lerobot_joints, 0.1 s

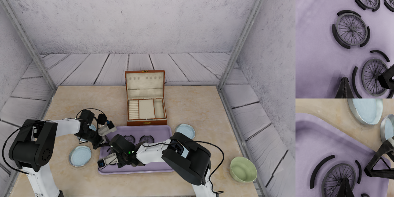R joints 60 113 61 3 0 -61, 246 105 24, 32 55 -77, 77 33 56, 0. L joints -11 109 57 -29 40 46, 308 137 17, 0 -65 -76, -86 -38 33, 0. Camera -120 -51 869, 66 -2 -75, -1 -100 1
{"right_j1.pos": 59.6, "right_j2.pos": 113.1, "right_j3.pos": 60.8, "right_j4.pos": 2.5, "right_j5.pos": -0.4, "right_j6.pos": -61.0, "right_grip.pos": 0, "left_j1.pos": -10.5, "left_j2.pos": 109.0, "left_j3.pos": 56.5, "left_j4.pos": -28.8, "left_j5.pos": 40.5, "left_j6.pos": 46.3, "left_grip.pos": 0}

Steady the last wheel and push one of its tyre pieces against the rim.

{"right_j1.pos": 59.7, "right_j2.pos": 113.8, "right_j3.pos": 60.1, "right_j4.pos": -0.9, "right_j5.pos": -0.2, "right_j6.pos": -61.0, "right_grip.pos": 0, "left_j1.pos": -11.7, "left_j2.pos": 107.0, "left_j3.pos": 55.2, "left_j4.pos": -28.3, "left_j5.pos": 39.8, "left_j6.pos": 45.6, "left_grip.pos": 0}
